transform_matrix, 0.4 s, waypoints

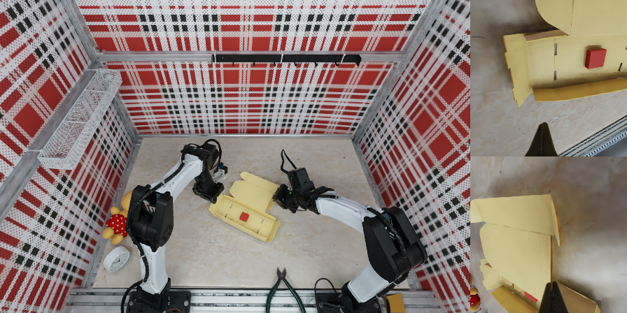R 350 -101 73, 38 43 -82, -38 -74 -56, 1. L 325 143 107, -14 -22 -97, -47 -85 26, 0. Camera -96 57 911, 62 1 -78, 1 -100 0
right matrix: 0.843 -0.378 0.383 0.350 -0.524 -0.737 0.427 -0.101 0.120 -0.561 -0.819 0.073; gripper: 0.001
left matrix: 0.874 -0.465 -0.141 0.325 -0.486 -0.847 -0.218 0.143 -0.017 0.259 -0.966 0.107; gripper: 0.000

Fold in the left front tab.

right matrix: 0.843 -0.378 0.383 0.349 -0.524 -0.737 0.427 -0.101 0.120 -0.561 -0.819 0.073; gripper: 0.000
left matrix: 0.882 -0.450 -0.140 0.299 -0.470 -0.855 -0.218 0.151 -0.021 0.258 -0.966 0.078
